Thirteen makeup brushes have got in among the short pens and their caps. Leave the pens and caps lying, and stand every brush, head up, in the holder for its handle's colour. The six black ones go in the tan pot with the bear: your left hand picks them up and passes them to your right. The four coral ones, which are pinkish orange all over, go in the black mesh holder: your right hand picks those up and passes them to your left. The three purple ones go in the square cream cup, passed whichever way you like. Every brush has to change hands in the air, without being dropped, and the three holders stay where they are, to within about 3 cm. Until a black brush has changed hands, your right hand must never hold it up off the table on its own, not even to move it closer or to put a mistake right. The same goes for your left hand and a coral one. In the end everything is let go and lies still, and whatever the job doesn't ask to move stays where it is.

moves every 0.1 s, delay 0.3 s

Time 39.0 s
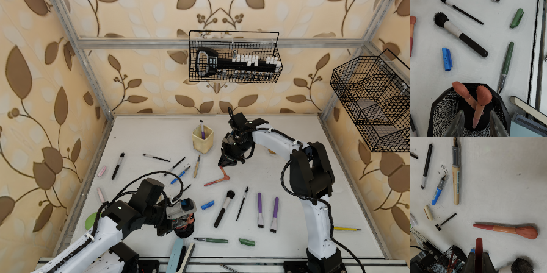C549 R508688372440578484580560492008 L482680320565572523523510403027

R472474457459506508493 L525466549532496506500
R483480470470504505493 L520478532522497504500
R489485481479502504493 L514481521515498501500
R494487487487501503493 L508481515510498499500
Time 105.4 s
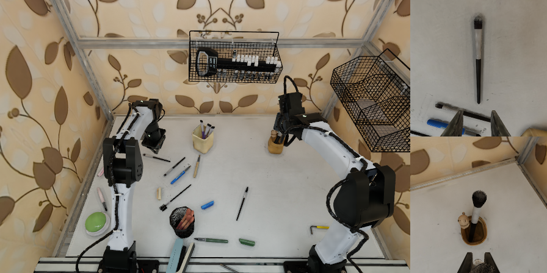C549 R580656402527568568594499465013 L445694398499600500530501595030

R500502517502497500490 L507518521510498498500
R507507531 L507535513506498499500
R513512540501498500490 L507545501501499499500
R511512538501499501490 L505537499
R506510529502498502490 L505528501
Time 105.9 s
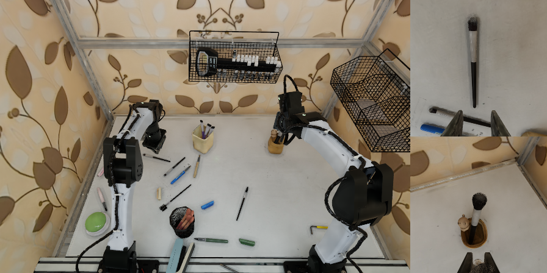C549 R581657405527568568593498464013 L445699400500600502529498596030

R498517517500497503490 L505521503501501499500
R494524512499496503490 L505520500500501500500
R494537509496497503490 L505516499
R496547505494497503490 L504513497
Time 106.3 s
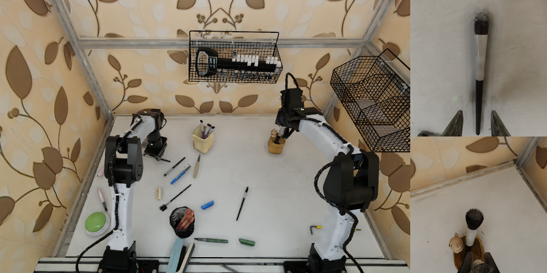C549 R586662414529569566592497462013 L445708398499600501528499596030

R497546501493497503490 L505509499
R498542498493498502490 L505507499
R497526499496498502490 L505507499
R496516499498498502490 L505507499
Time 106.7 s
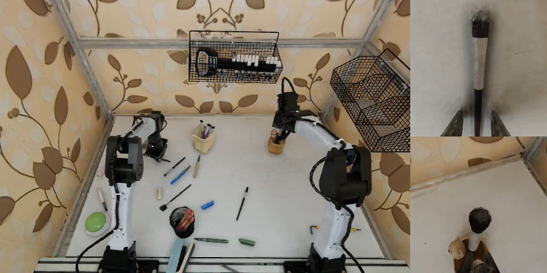C549 R585673416528573563593496463013 L445710398499600500528500596030

R497511498498498502490 L504507495498501500470
R497511498498498502490 L504508491496501500470
R497511498498498502490 L506491491497502498489
R496511498498498502490 L508474489497503497495
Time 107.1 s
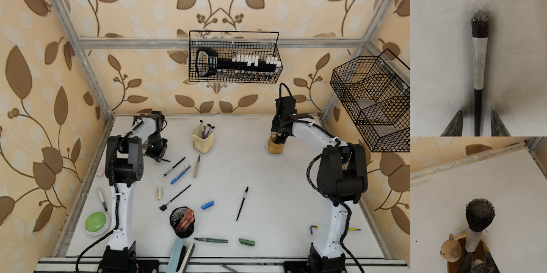C549 R586677417528574561593495463013 L445710397499600500528500596011

R497510498498498502517 L518456492501511490495
R498508498499498501517 L529440501507518483495
R499505499500499501514 L541431509516529475495
L549428513523536469495
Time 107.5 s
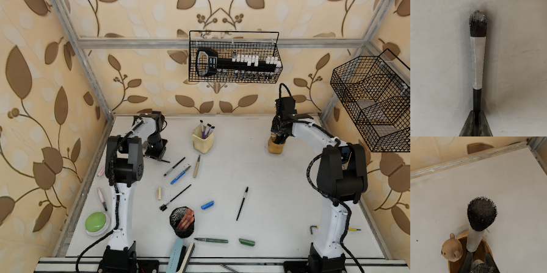C549 R585679416527575560593496464014 L445708396500600497529503596006

R497485494500499500500 L558433506528543467495
R495471487499499501500 L563440501532548467495
R483457482500493504500 L565447493536550469495
R472441482502488508500 L566447493541552470495
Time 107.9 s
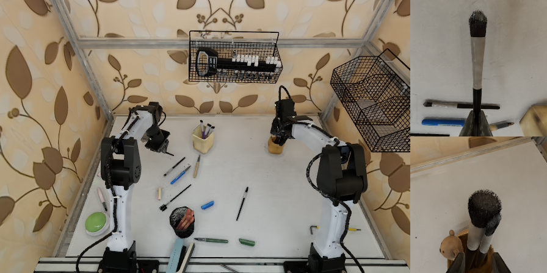C549 R585680416526576560593496465028 L456692398523597508552481583006

R451437480506477515512 L568447490546552472495
R433445477507469521512 L567445490551552473495
R416459462506458527506 L567449485555552475495
R406472450504451530500 L566451482558551476495
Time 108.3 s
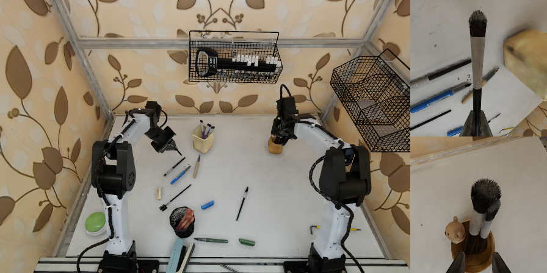C549 R580673412516578560596502472034 L472683393553584514572447545006

R402474440505446532500 L565455478560550476495
R401467436509444533500 L563458475561549476495
R409467434510447532500 L561463472561548476495
R419468435511451530500 L559468468561546476495
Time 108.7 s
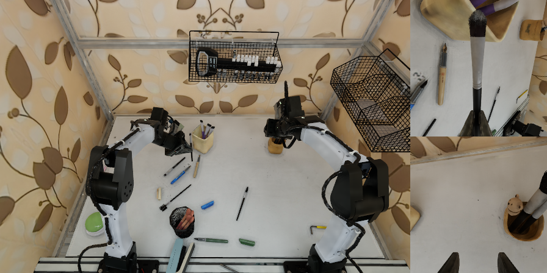C549 R558667399471576559595529511039 L489679385575565514566427486006

R436476444509460525500 L553480466552540478495
R450482451506467521500 L547490466542535480495
R466486465504477515500 L534490474530526483495
R477488474503484510500 L524491481521519487495
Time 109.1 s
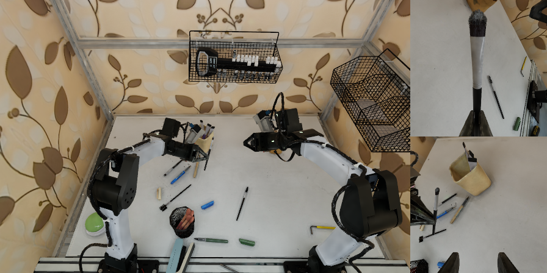C549 R535664380429559538569552550039 L506680374588548503537436433006

R485487483503490507500 L514491488513512489495
R490488487503493505500 L509489492510509491495
R492489489503494503500 L507488494508507491495
R493489490503495503500 L507487495507507492495
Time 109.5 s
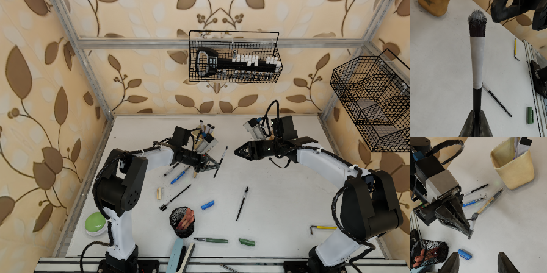C549 R528665374418551526555558560039 L513681368591541496520448417006

R493489490502495502500 L507488495506507492495
R493489490502496502500 L507487495506506493495
R495490491502496502500 L506489495505506494495
R497492494501498502500 L504492496503504495495
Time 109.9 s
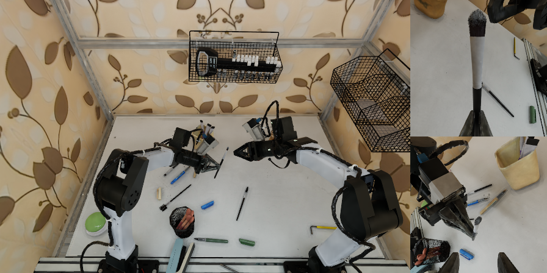C549 R527664373417550525553558561039 L513681368592540495518450415006

R499496496 L502495497501503497495
R500501498 L500497499
R500503499
hold
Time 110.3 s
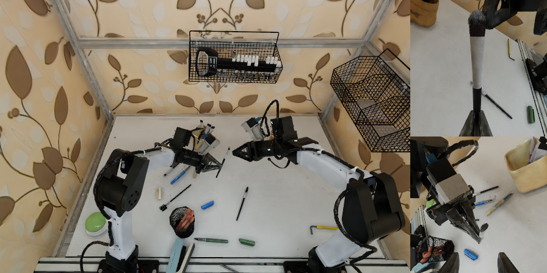C549 R526661371415547523550558565039 L515678367593535493511453413006

hold
hold
R495501508502503500500
R491500515504505501500
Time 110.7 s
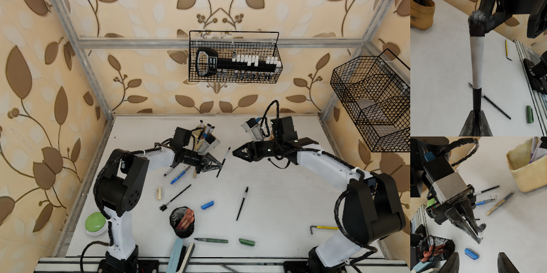C549 R526662371415548523550558564039 L515678366594534492510453412006

R481509516503504500500
R474519516501503498500
R477526513499502497500 L500499502
R483525511498502497500 L500499502
R494514512500503498494
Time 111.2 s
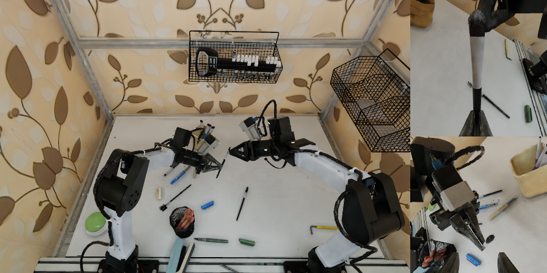C549 R520662372414546523549558566039 L515678366593535491510452413006

R498508512501503498494
R500507512501503498490
R500507511501503498493
R500507511501503498491
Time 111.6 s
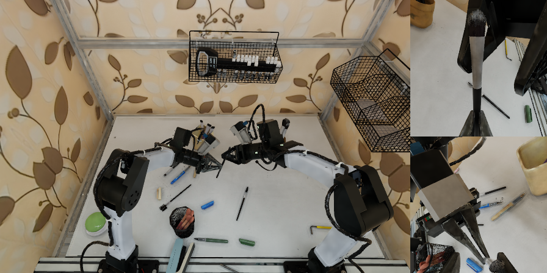C549 R516666371414547521548559565034 L515678366593535491510452413006

R499506511501503499494
R499505509501503499475
R499501507502502499478
R499497505502501500494
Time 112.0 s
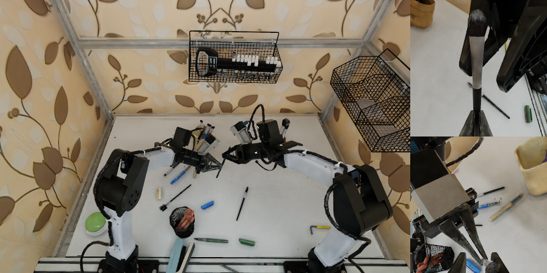C549 R516668372415548522550559564023 L515678366593535491510452413006

R499497504502500500495
R499497504502500500495
R499497503502500500495
R500497503 L500501498500500500523
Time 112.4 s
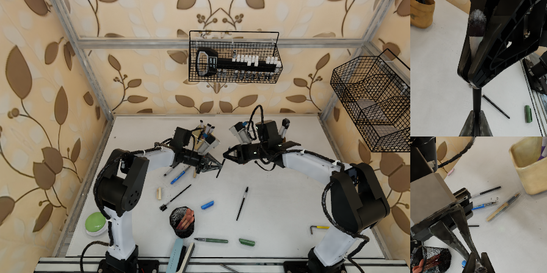C549 R516669373416549523551558563006 L515678366593535491510452413006

R500497502 L499502496499501501523
R505496499501501499495 L492499494499502501517
R510497493499500498495 L485495492
R522494501498508494495 L473493503504498503500
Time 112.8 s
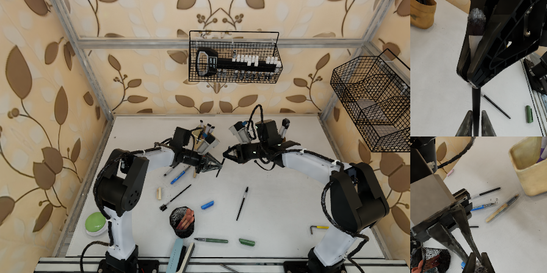C549 R516668375416549524552557564006 L515678366593535492510452413027

R534490509497515491495 L463489514508494504500
R553488520497526485495 L455495521512488508500
R568489527497535480495 L453504522514485512500
R586488530497544476495 L444517520515480518500
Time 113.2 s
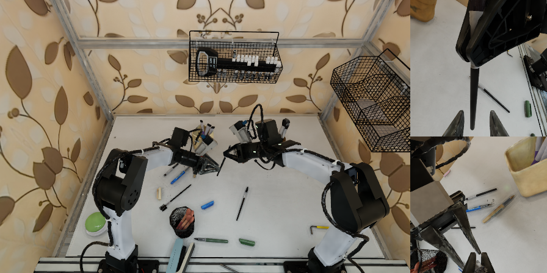C549 R518669376420553528557555561006 L509679367592538494514452413027

R598487530498550473495 L435529520516475523500
R607486529498554471495 L424532520516472526500
R610486528499555471495 L419529520516471527500
R602484521500550474495 L424524517515474524500
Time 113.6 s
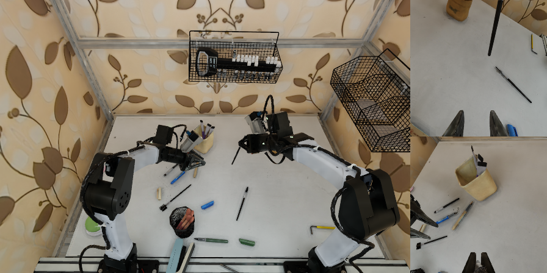C549 R538664388448565555585539535006 L492683374585550516537466413027

R595486515501545476495 L431521512513477522500
R577495509499537481495 L446517507510482518500
R563500505498530485495 L457513504508486515500
R543503501498521490495 L471507502506491511500
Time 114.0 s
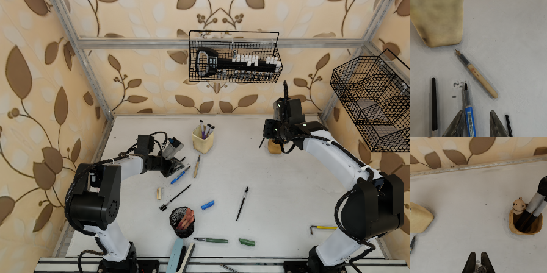C549 R566655399496568573598515491006 L469694378563565543565486426027

R530503499498514493495 L480503499505494507500
R520504496498509496495 L488499499504497505500
R515503495498506498495 L493497499504498503500
R513504495497505499495 L495496500503499502500
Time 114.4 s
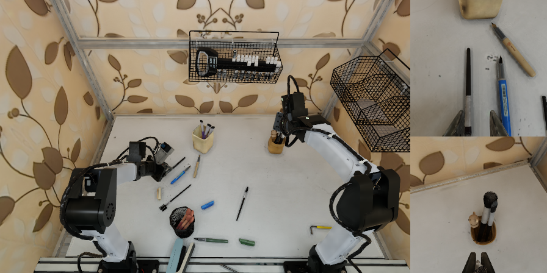C549 R578654402520567572595504470006 L459698379550570551574496433027

R511504495497504499495 L496496499503499502500
R511504495497504499495 L496496498503499502500
R511504494497504499495 L496496498503499502500
R509504495498503499495 L497497499
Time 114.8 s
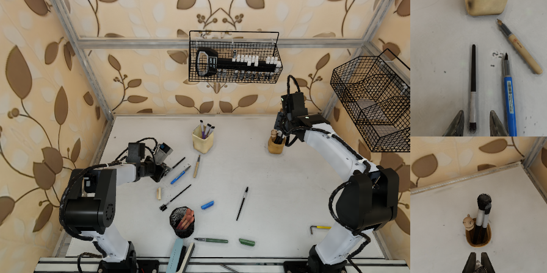C549 R579654403522566572595503468006 L458699379548571552575497434027

R505503496 L498498500
R502502497
R501502498
R500502498
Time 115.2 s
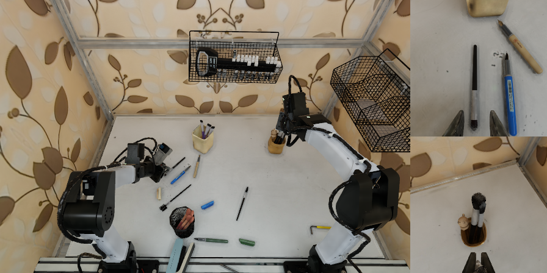C549 R582655402525567570594501466006 L458698379547570554576500435027

R500502498
R500502498
R500502498
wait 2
R500498500
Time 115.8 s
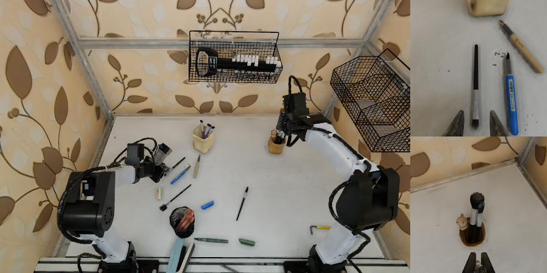C549 R582655401525568569594501465006 L457698379546570554576500435027

R500497500
R500497500
R501498508501499501495 L502501508500498500500
R501499517502497501495 L505501516500496499500
